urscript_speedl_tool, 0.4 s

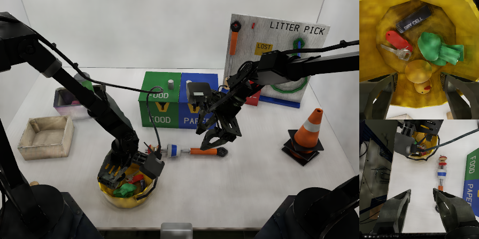R 54 525 467, -50 86 -7, -11 1 99, 47. L -179 652 442, -24 97 8, -33 -1 -95, 65. Camera 697, 0 70 72, 100 0 0

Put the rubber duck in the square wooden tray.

speedl(in_tool([0.000, 0.000, 0.000, 0.00, 0.00, 0.00]), a=5) # right
rq_move(72) # right
speedl(in_tool([0.001, 0.001, 0.019, 0.00, 0.00, 0.00]), a=5) # left
rq_move(1) # left
